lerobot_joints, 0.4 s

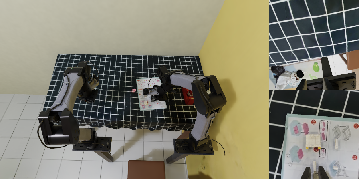R joints 25 106 66 -44 -26 -77, 274 -64 33, -12 44 -89, 97 22 -2, 13. L joints 3 74 63 -78 1 18, 201 293 137, -1 0 -100, -25 -97 0, 25. Camera -174 30 879, 52 2 -85, 3 -100 -1
{"right_j1.pos": 25.2, "right_j2.pos": 106.4, "right_j3.pos": 66.0, "right_j4.pos": -44.1, "right_j5.pos": -26.4, "right_j6.pos": -76.5, "right_grip.pos": 14, "left_j1.pos": 2.6, "left_j2.pos": 74.4, "left_j3.pos": 62.8, "left_j4.pos": -78.1, "left_j5.pos": 0.7, "left_j6.pos": 17.6, "left_grip.pos": 28}

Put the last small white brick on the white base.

{"right_j1.pos": 25.0, "right_j2.pos": 105.7, "right_j3.pos": 66.8, "right_j4.pos": -45.1, "right_j5.pos": -26.4, "right_j6.pos": -76.7, "right_grip.pos": 15, "left_j1.pos": 2.6, "left_j2.pos": 74.4, "left_j3.pos": 62.8, "left_j4.pos": -78.1, "left_j5.pos": 0.7, "left_j6.pos": 17.6, "left_grip.pos": 28}
